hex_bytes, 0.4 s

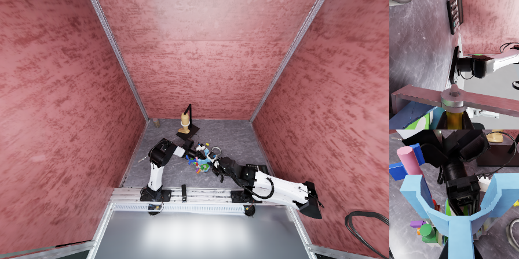R 106 691 297, -62 55 56, 63 -8 77, 14. L 91 799 358, 90 18 -40, 13 -98 -14, 14. Camera 873, 1 77 64, 100 -1 0

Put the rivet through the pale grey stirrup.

79A7D686E82F80C7EAFFF7E27CA7D07FE834808FFF
